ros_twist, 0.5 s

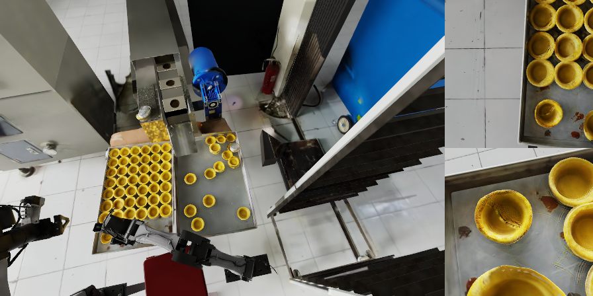R 244 234 84, 14 63 -76, 97 -23 -1, 60. L 275 378 294, 44 2 -90, 3 -100 -1, 92. Camera 45 -217 1062, 49 -9 -87, -18 -98 0

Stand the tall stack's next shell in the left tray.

right_twist: {linear: {x: 0.005, y: 0.014, z: -0.072}, angular: {x: 0.01, y: 0.00, z: -0.01}}
right_gripper: {position: 0.058}
left_twist: {linear: {x: 0.000, y: 0.000, z: 0.000}, angular: {x: 0.00, y: 0.00, z: 0.00}}
left_gripper: {position: 0.092}
